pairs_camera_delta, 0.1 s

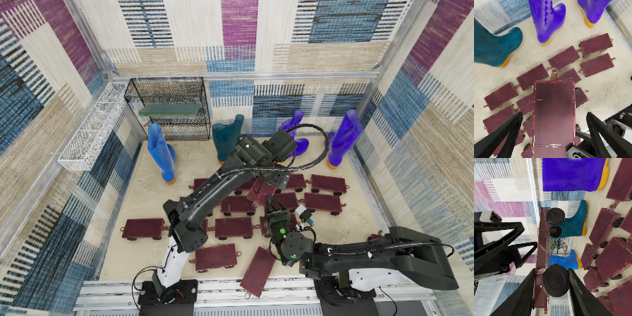R 109 148 716, -23 -76 61, 2 63 78, 45. L 109 55 721, 24 22 95, 88 36 -31, 92. Camera 879, -2 -63 -78

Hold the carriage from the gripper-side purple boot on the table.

R: grip=-17 | L: position x=+1 y=+7 z=+8 rotation rx=+0.6 ry=+0.8 rz=+0.0 grip=+1
